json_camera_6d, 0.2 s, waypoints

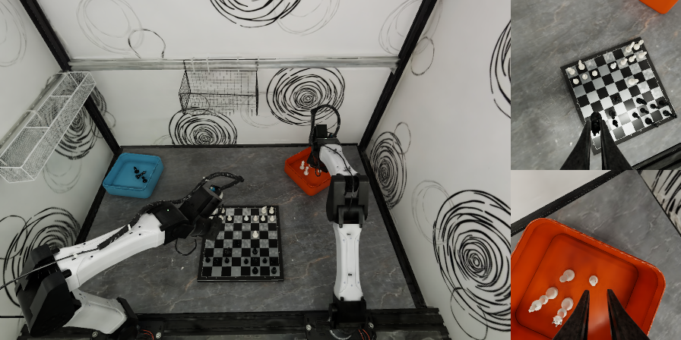R 280 -17 1105, 27 25 93, 86 37 -34, 23. L -133 171 825, 20 20 96, 93 27 -25, 13. Camera 896, 0 -64 -77
{"right": {"position": [0.280, -0.017, 1.105], "rotation": [0.431, -0.895, 0.112, 0.862, 0.372, -0.344], "gripper": 0.023}, "left": {"position": [-0.133, 0.171, 0.825], "rotation": [0.305, -0.943, 0.135, 0.932, 0.267, -0.246], "gripper": 0.013}}

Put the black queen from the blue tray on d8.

{"right": {"position": [0.279, -0.026, 1.107], "rotation": [0.430, -0.897, 0.104, 0.871, 0.383, -0.308], "gripper": 0.023}, "left": {"position": [-0.113, 0.194, 0.810], "rotation": [0.327, -0.935, 0.136, 0.926, 0.289, -0.242], "gripper": 0.009}}
